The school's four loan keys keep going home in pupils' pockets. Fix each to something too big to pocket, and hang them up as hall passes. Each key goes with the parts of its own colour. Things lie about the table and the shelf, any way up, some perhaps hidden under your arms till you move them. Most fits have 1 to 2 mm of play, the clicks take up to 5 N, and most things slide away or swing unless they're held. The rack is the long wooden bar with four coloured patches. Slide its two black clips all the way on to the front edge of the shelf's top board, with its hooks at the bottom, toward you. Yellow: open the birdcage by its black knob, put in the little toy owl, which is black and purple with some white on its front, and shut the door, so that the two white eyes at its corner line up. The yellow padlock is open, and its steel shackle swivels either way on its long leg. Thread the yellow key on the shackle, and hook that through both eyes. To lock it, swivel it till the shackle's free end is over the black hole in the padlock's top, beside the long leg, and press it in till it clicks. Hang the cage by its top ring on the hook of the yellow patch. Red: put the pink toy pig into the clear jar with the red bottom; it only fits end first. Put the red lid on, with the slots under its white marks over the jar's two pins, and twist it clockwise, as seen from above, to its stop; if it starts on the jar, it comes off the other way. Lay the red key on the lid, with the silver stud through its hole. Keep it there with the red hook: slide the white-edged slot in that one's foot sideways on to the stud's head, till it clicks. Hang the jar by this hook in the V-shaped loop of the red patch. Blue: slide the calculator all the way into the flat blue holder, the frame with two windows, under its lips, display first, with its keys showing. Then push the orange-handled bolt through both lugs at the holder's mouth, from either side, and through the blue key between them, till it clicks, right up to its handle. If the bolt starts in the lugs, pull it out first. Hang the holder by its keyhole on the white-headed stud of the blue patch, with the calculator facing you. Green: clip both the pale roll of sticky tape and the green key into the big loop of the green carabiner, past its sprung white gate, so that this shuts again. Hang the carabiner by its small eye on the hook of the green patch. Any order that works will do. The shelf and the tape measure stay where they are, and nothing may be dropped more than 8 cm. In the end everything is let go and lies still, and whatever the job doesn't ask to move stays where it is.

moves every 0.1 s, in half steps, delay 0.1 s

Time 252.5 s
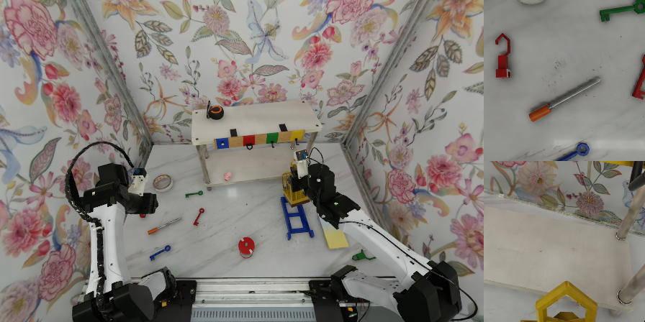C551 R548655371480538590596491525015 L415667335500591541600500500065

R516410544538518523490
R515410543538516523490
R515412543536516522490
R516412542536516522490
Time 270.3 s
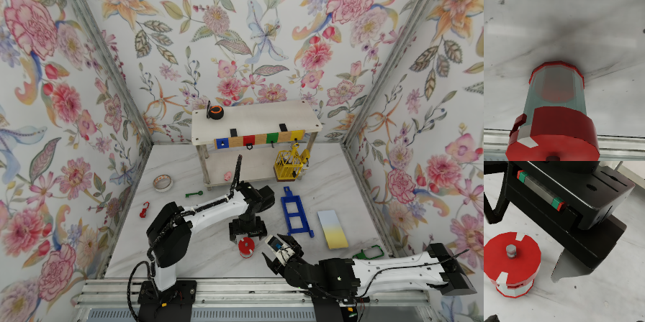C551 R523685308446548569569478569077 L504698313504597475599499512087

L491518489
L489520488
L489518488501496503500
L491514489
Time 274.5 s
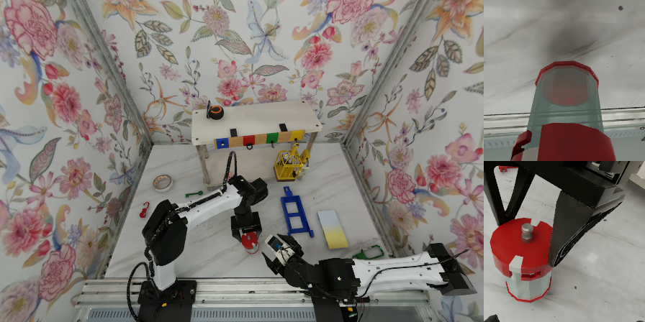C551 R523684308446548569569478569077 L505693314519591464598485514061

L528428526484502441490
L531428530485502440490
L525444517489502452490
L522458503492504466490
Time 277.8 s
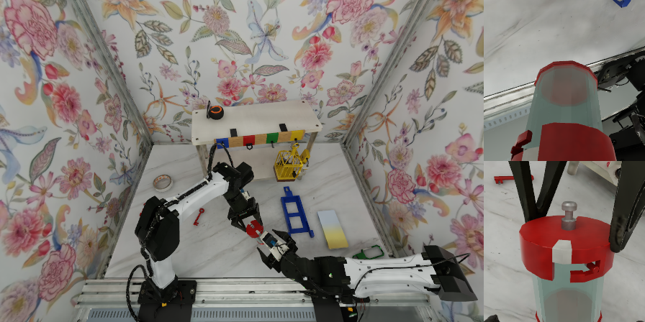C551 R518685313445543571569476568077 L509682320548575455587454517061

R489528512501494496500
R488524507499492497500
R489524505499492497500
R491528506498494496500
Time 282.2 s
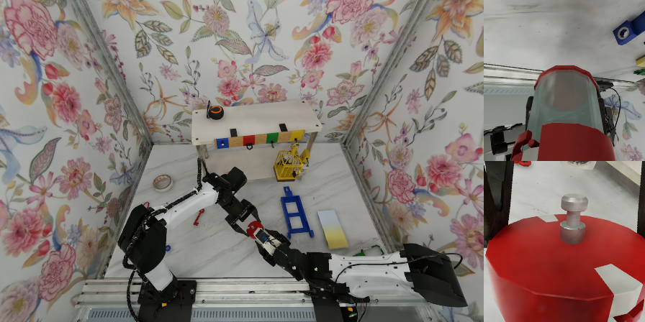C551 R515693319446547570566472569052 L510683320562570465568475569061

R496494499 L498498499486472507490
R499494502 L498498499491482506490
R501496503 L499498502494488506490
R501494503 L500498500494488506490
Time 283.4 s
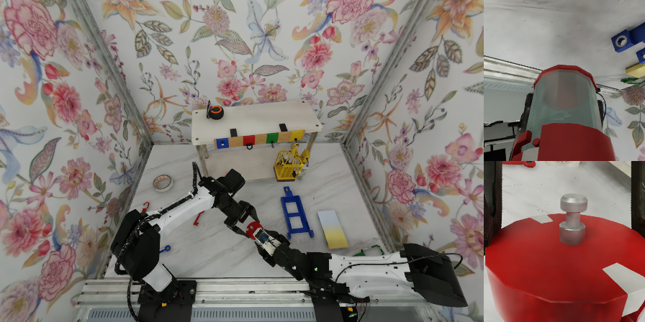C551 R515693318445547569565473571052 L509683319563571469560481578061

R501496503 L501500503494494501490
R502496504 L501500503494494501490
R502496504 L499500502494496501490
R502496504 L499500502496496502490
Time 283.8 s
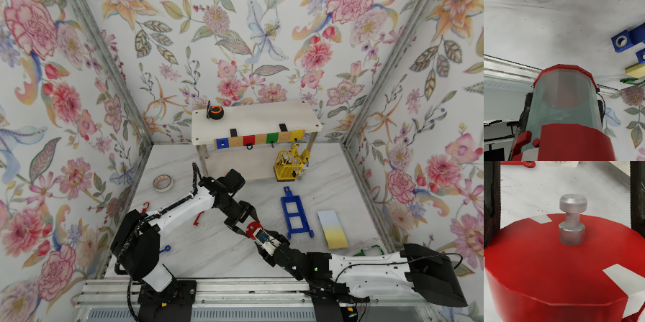C551 R515693318445547569566474571052 L509683319564570468559481578061

R502496504
R501496503
R501500503
R500502500500500500490 L500502500500500500490
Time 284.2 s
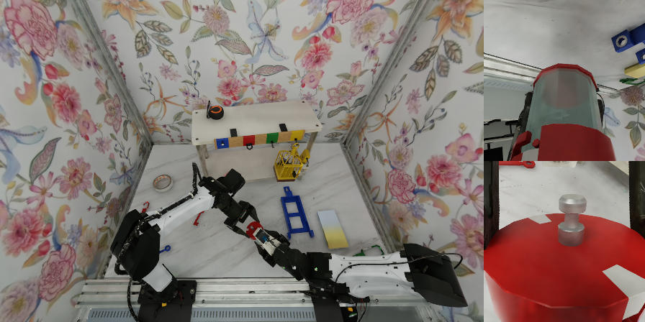C551 R515693318445547569566474571052 L509683319564570468559482579061

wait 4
L497502498506514499490
L494502494512526496490
L492496497512526496490
L489492498512524496490
R498504499 L489494498514522497490
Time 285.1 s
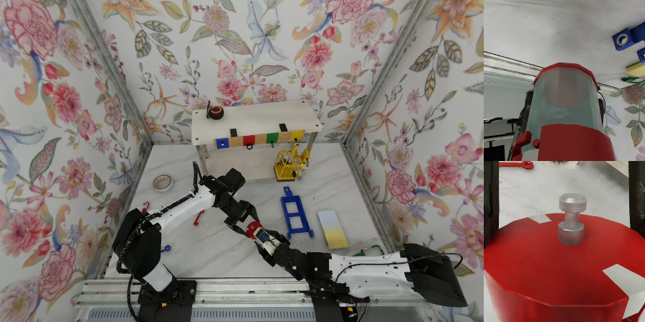C551 R515693318445546570567474570052 L509682319563570467560483578061

R499506497 L488492497514522497490
R502510497 L487490498516522498490
R502512497 L487490498517522497490
R505514496 L486490500517522497490
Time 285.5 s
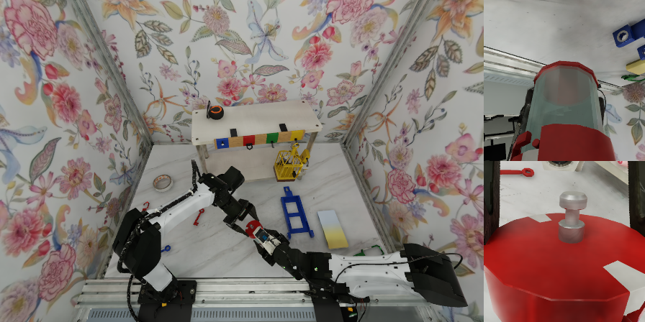C551 R514691319444544570567475570052 L509681319563570466560483578061

R507518497497500493490 L486488500518522495490
R509518497497500493490 L500500500500500500490
R509520497496500492490 L500500500
R511520498496500492490
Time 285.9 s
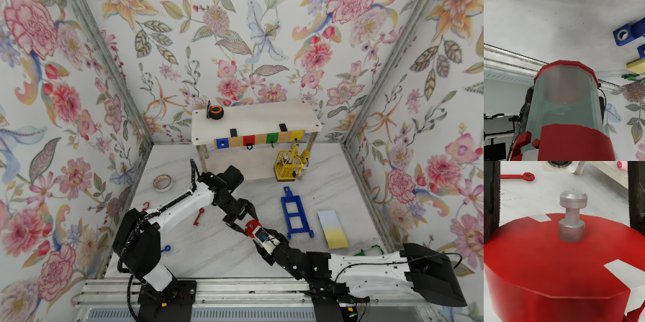C551 R513691319443544570567475570052 L508680319563570466560484578061

R511520498497500493490
R509518497498500492490
R507512497499500494490
R503508499499500497490
R502504501
R499502502500500500490
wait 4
L497496498506510499490
L493494496508518498490
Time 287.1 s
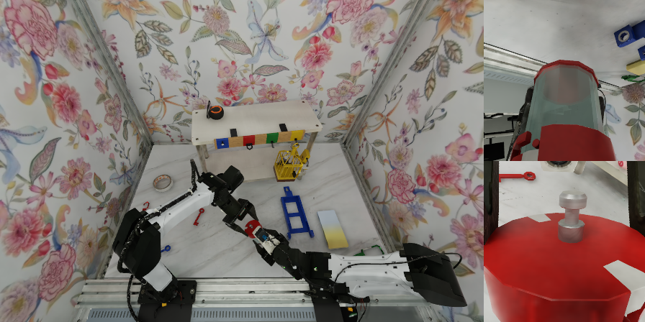C551 R513691319443544570567476570051 L508680319563570466560485579061

L491488496507518497490
L488484497507516497490
L488482497509516497490
R504504498 L500500500500500500490
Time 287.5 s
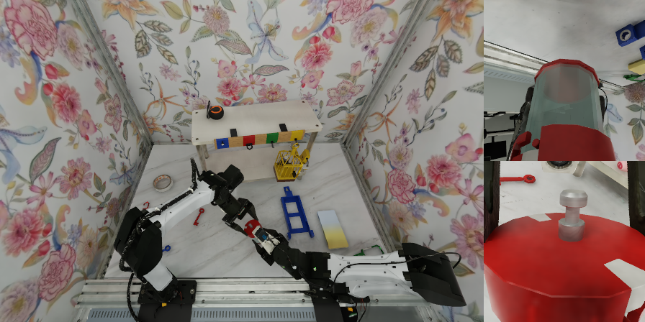C551 R512691319443543570568477570051 L508680319562570464561486578061

R504506498 L500500500
R504508498
R504506498
R501504498499500497490
R500502500500500500490
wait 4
L498502496492488504490
L494502494483476508490
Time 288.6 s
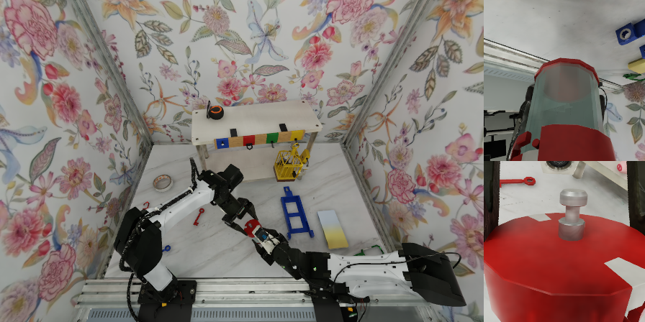C551 R512690319442542570568477570051 L508679319562569464560486578061

L492496494483476508490
L489486498486478507490
R501496506 L490482501486482507490
R503496507 L488478504487482506490
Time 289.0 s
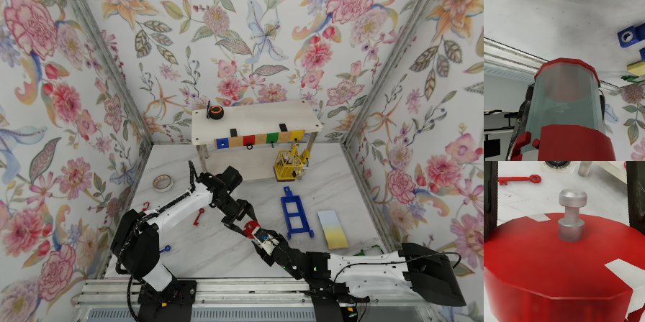C551 R512691318441543568566478571051 L507680318563569465558487580061

R504498505 L487474506487484506490
R506496506 L486472507487484506490
R506498506 L483468511488484504490
R506498506 L481466514488484504490
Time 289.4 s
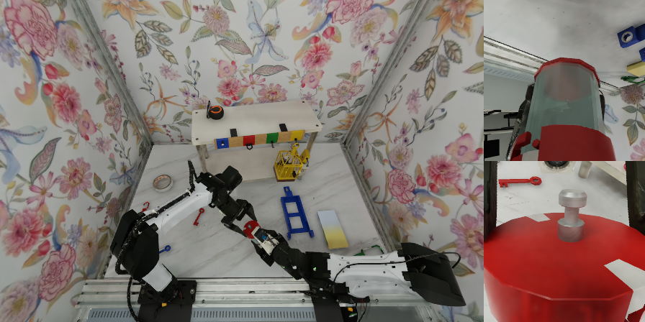C551 R511691318441543568567478571051 L507680318563570466558488581061

R507500504 L480466516488484504490
R508504506502504497490 L478468519489484502490
R511508505502504494490 L475470524491484503490
R512512503501504491490 L500500500500500500490
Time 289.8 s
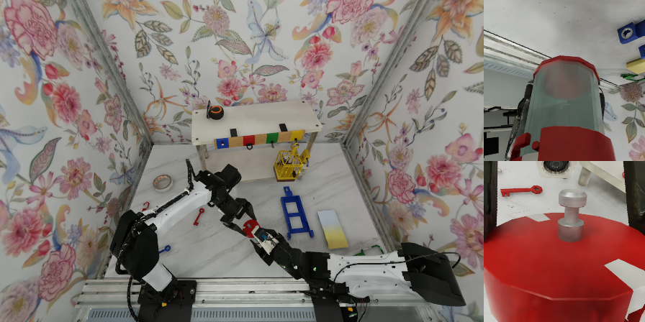C551 R510689318439540568567480571051 L506678319563569465558488581061

R515514503499504490490 L500500500
R515516503499504490490
R513516502499504490490
R513516502499504490490
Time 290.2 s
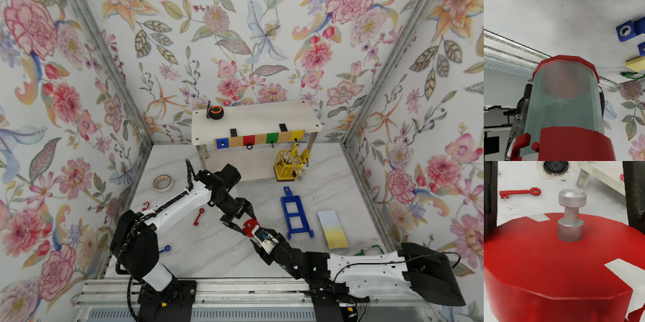C551 R511689319440540569568479571052 L507677319564569465558487581061

R507510500499502494490
R503506499499500497490
R500504500498500499490 L496500499
R497502501499498502490 L496500499
L496500499
L496500499
hold
hold
L496500499
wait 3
L492498497499506502490
L489496495502512501490
L486490496502512501490
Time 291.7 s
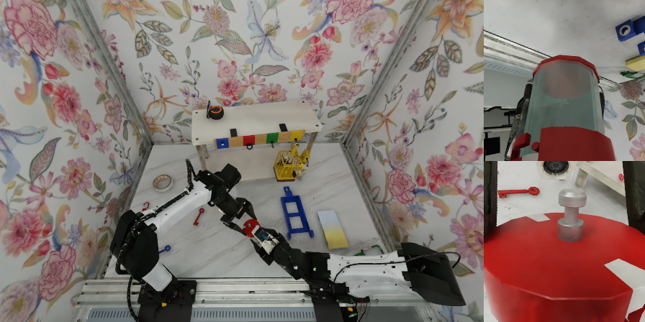C551 R511689319440540570568479570052 L507677319564569465558487580061

L482484498503512499490
R497502498 L482484495503510499490
R497504498 L481482497503510499490
R498506496 L500500500500500500490
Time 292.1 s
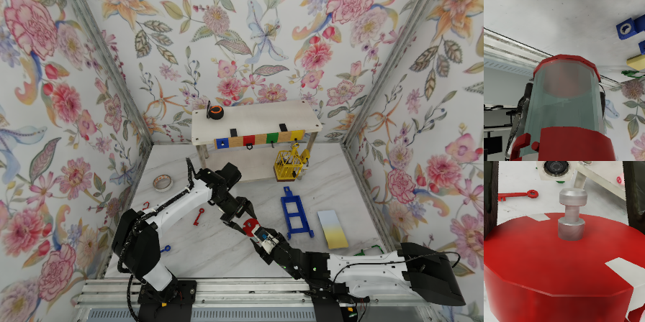C551 R511688319440538570568479570052 L507676319563569464559488580061

R499508497 L500500500
R499510497
R499510497
R499506497498498499490 L498502496507514497490
R500502500500500500490 L494504491513528494490
L498504496514532493490
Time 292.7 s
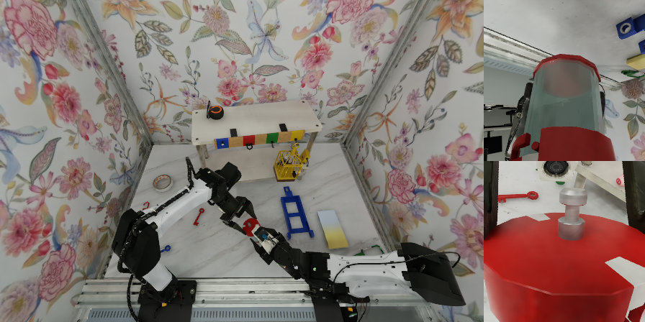C551 R511688319440538570568479570052 L507676319563569464559487580061

L500502500516534494490
R492500494498496503490 L496500495515530496490
R487498491496492507490 L491500492512524496490
R484498487494490506490 L489500488512522496490
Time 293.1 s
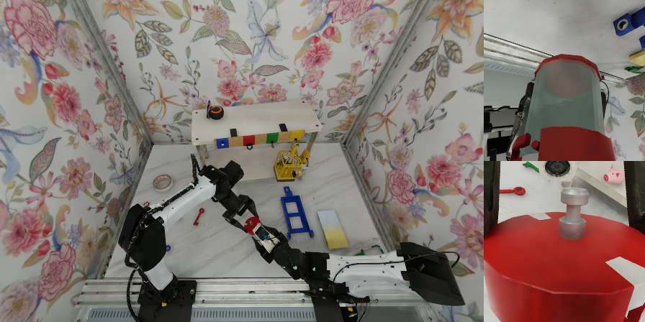C551 R513688321445538574571475566052 L508677321562568461563485576061

R483498486493490507490 L489500488511520498490
R483498486493490507490 L489500488511520498490
R483498486493490507490 L489500488511520498490
R484498487493490507490 L489500488511520498490
R483498489493490507490 L489500488511520498490
R483498489493490507490 L489498488511520498490
R482498488493490507490 L489498488511520498490
R482498488493490507490 L489498488511520498490
R482498488493490507490 L489500488511520498490
R482498488493490507490 L489500488511520498490
R482498488494490508490 L489498488511520498490
R482496488494490508490 L489498488511520498490
R482496488494490508490 L489498488511520498490
R482496488493490510490 L491498489511520498490
R482496488493490510490 L491498489511520498490
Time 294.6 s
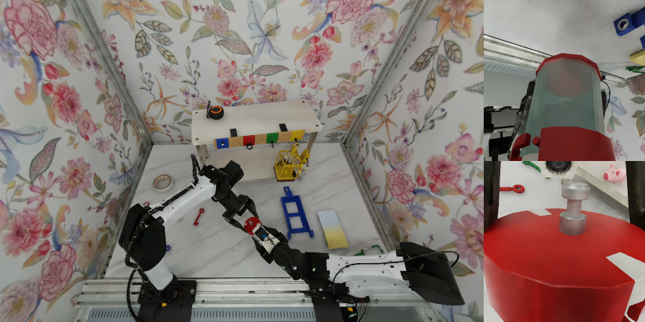C551 R513688321445538574571474566052 L508677321562568461564485575061

R482496488493490510490 L491498489511520498490
R482496488493490510490 L491500489511520498490
R482496488493490510490 L491500489511520498490
R482496488493490510490 L491500489511520498490
R482496488493490510490 L491500489511520498490
R482496488493490510490 L491500489511520498490
R482496488493490510490 L491500489511520498490
R482496488493490510490 L491500489511520498490
R482496488493490510490 L493498488511518498490
R482496488493490510490 L498496489511518498490
R482496488493490510490 L501494488511518498490
R483496489493490510490 L503492488511518498490
R483496489494490508490 L507492486511520498490
R483498489493490507490 L510492485509520497490
R483498489494490506490 L510492485511520495490
R485498490494490506490 L512492486512520493490
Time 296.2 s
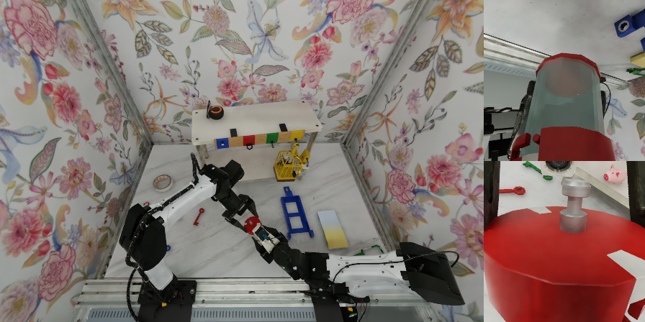C551 R512688320444538574571475566052 L508676321561569461564486576061

R487498491497490505490 L512492486513520492490
R488496492498492503490 L513492487514522490490
R490494493499494504490 L513490487515522488490
R490490493499496504490 L515490488515524488490
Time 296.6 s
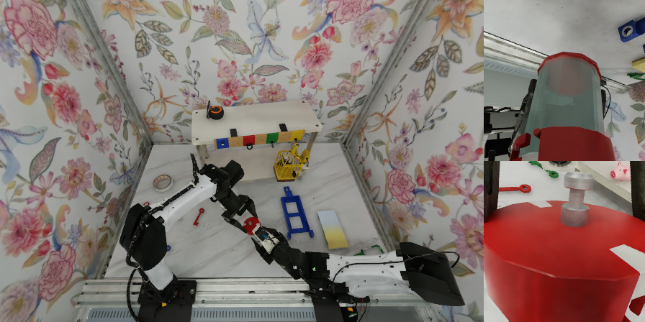C551 R512689320443540572569477568051 L507677321560570461563489577061

R491488496501496506490 L514490493516522487490
R489488498501496506490 L514492493514522486490
R491488499 L514494493512518486490
R492488497 L513494494509516487490
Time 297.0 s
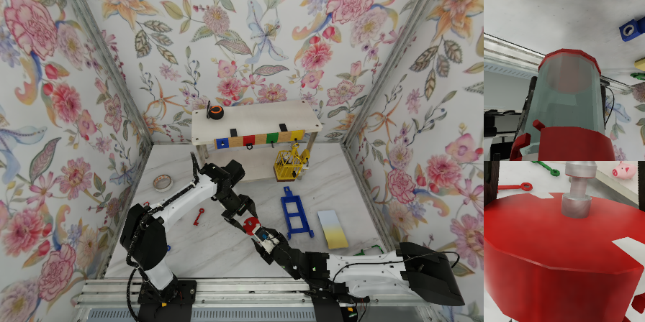C551 R512690320443540571569477569051 L507676320558572461566487574061

R492488497 L513492494506514487490
R491488499 L513492494505510489490
R493490500 L511494495501506491490
R493490500 L511492495500504493490
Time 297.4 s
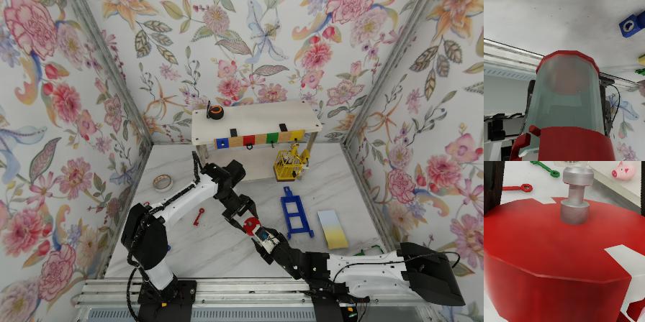C551 R512689320442540571569477569051 L507676320557572461569484571061

R493490500 L509492494500504493490
R491490499 L503494495497504493490
R491490499 L498496496497504493490
R492492497 L496496495496502495490
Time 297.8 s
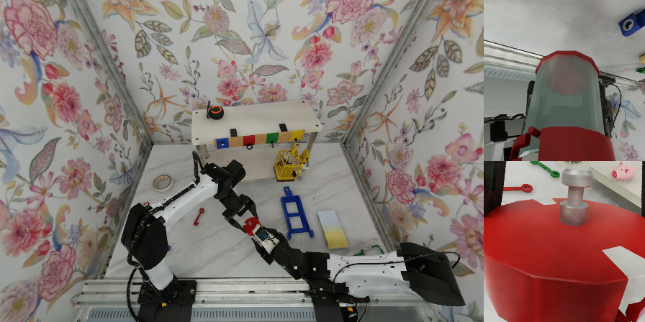C551 R512689320442539571569477569052 L507676320557572461570482569061

R493492500 L492494497496500495490
R496494499 L490492501493498496490
R497496501 L487486501493498496490
L486482503495498497490
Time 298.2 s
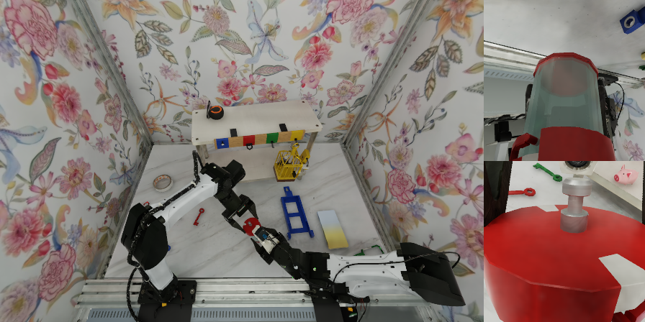C551 R511688319441538571569478569052 L507676320557571460571481568061

L486480503
R503502502 L485478504
R504506501 L483480508
R506510502499502494490 L482480512
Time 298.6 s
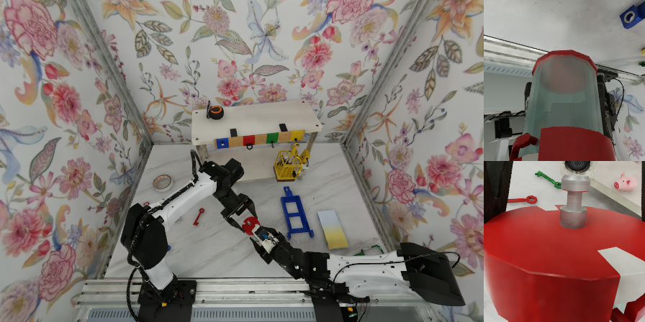C551 R510687319439536571569480569052 L506674320558571459571481568061

R507514500497502493490 L483482511
R509516501498502492490 L481484514
R508518498498502492490 L480484516498494499490
R507514500497502493490 L479488517498494499490
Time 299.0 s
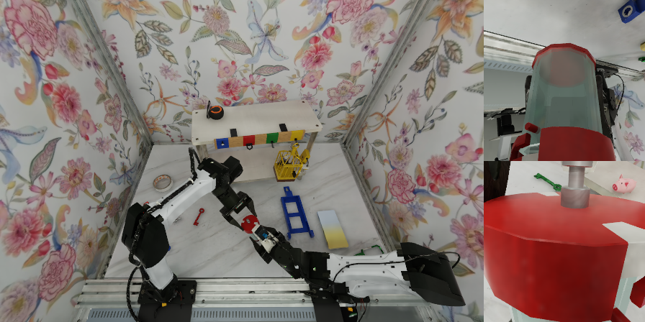C551 R510686320440536571569479569052 L505672321558570458571480567061

R504510501 L478494514499494502490
L476502511498494506490
R499494502 L476508508496494509490
R499492502 L476508508496494509490
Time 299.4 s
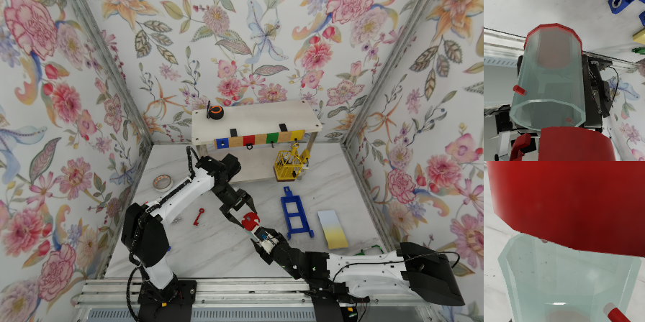C551 R511689319441540570568477570052 L506669322561567459571477567061

R499490502 L476508508498492511490
R499492502 L477510509498492511490
R499492502 L478510507498494511490
R499492502 L483510503498496511490
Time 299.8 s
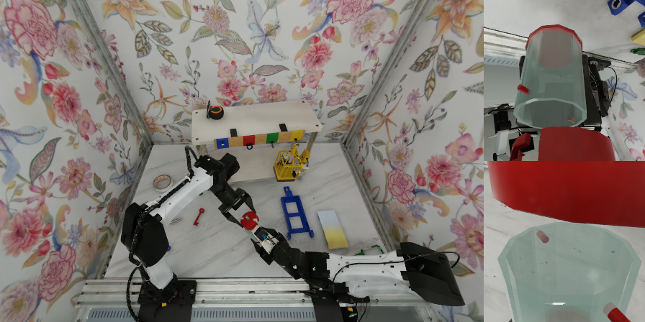C551 R511689319441540570568478570052 L505669322562567459570478568061

R499492502 L488510499499498509490
R499492502 L493508500
R499492502 L497506501
R499494502
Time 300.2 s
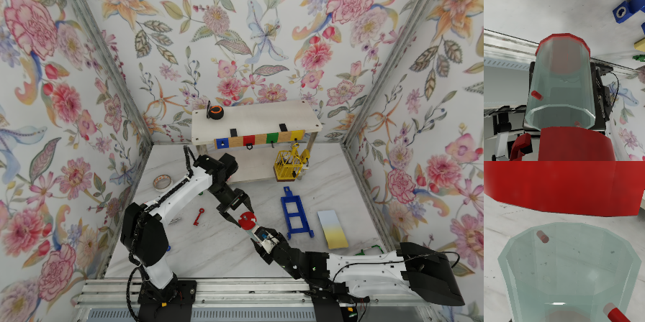C551 R511689320441539571569478569052 L503670323559569459570480569061

R499494502
hold
hold
hold
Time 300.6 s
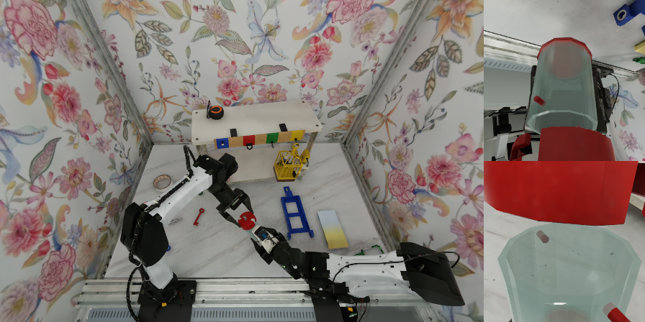C551 R511688320441539571569479569052 L503670323559570460570481569061

L483512511521506509490
L467524524540514519490
L457526532552520523490
L455518532558522522490
